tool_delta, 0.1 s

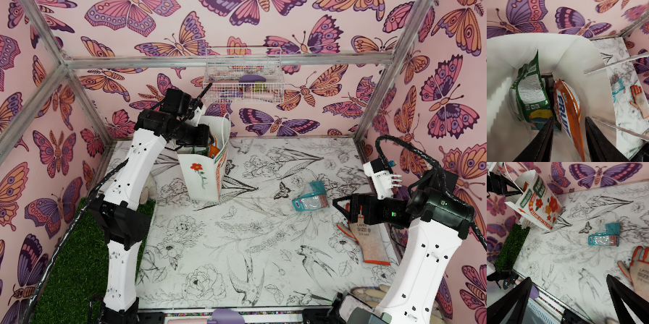R 267 584 340, -53 62 58, 85 42 32, 94. L -125 629 598, 43 78 46, 90 -31 -31, 40. Camera 898, 0 78 63, 100 0 0

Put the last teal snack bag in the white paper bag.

R500500500500500500500 L500502488499502499501
